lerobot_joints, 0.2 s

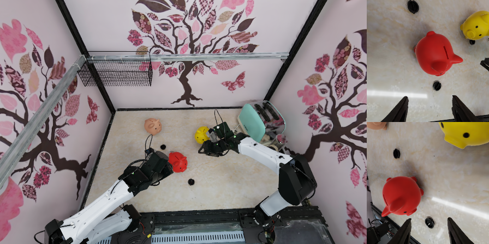R joints 29 92 65 -34 -25 35, 303 -56 123, 18 58 -79, 6 -81 -58, 50. L joints -46 54 47 -48 -8 -65, 196 144 164, 50 -30 -81, 26 -84 47, 59. Camera -116 76 895, 64 -3 -77, -4 -100 1
{"right_j1.pos": 29.0, "right_j2.pos": 91.8, "right_j3.pos": 65.3, "right_j4.pos": -33.7, "right_j5.pos": -24.9, "right_j6.pos": 35.4, "right_grip.pos": 53, "left_j1.pos": -46.0, "left_j2.pos": 54.1, "left_j3.pos": 47.5, "left_j4.pos": -48.2, "left_j5.pos": -7.8, "left_j6.pos": -64.9, "left_grip.pos": 62}

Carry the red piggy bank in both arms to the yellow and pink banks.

{"right_j1.pos": 28.6, "right_j2.pos": 88.2, "right_j3.pos": 52.7, "right_j4.pos": -9.7, "right_j5.pos": -27.9, "right_j6.pos": 52.0, "right_grip.pos": 49, "left_j1.pos": -50.1, "left_j2.pos": 48.2, "left_j3.pos": 39.5, "left_j4.pos": -42.8, "left_j5.pos": -21.1, "left_j6.pos": -61.6, "left_grip.pos": 62}
